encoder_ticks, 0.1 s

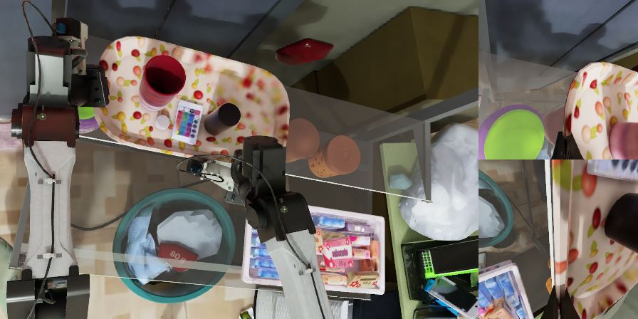R joints 18 115 105 -52 14 -75, 485 -79 243, 51 -10 -85, 86 1 51, 4. L joints 10 133 121 -36 31 -15, 604 217 240, 67 -40 -63, 1 -84 54, 4. Camera 261 245 1071, 26 -35 -90, 10 -92 39
2248,3357,3243,1460,2211,1192,4,2166,3560,3428,1641,2402,1880,4

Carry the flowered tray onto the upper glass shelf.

2248,3359,3241,1462,2211,1195,19,2168,3559,3418,1648,2407,1872,19
